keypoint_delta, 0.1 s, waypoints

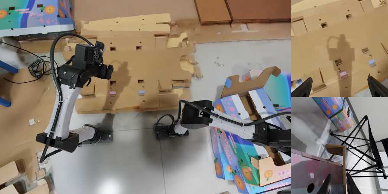R 658 695 37, 91 35 -24, 16 -82 -55, 23. L -184 683 417, 21 77 60, 95 -1 -31, 89. Camera 1017, 3 93 36, 100 -3 0

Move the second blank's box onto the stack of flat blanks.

R507496500502487486496504497 L538505499514483499534497505
